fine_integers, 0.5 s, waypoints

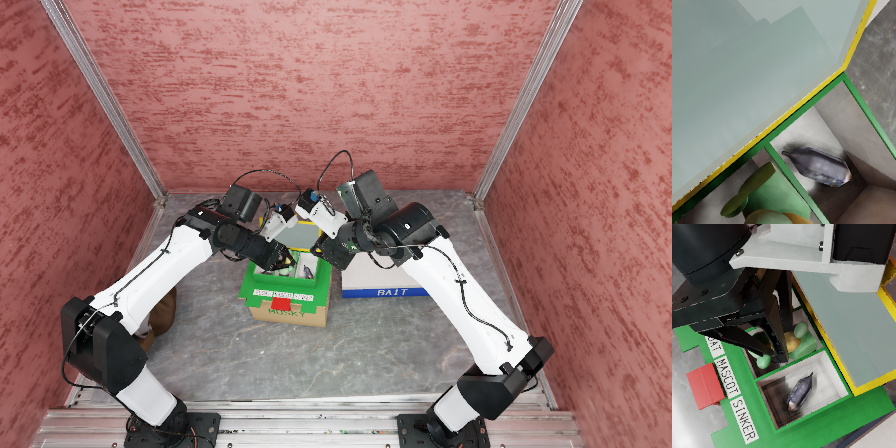R 278 -27 340, 35 60 -72, 86 -50 0, 26. L 322 57 214, 14 -61 -78, -66 -65 39, 24. Camera -117 -56 892, 63 0 -77, 0 -100 1
27811,-2679,34005,-22616,-12996,-9110,2589,32158,5668,21422,23870,-8402,4682,2374

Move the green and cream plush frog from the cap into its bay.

37094,-4987,29581,-20522,-14601,-9895,537,31920,6132,22193,23812,-8379,4538,3584
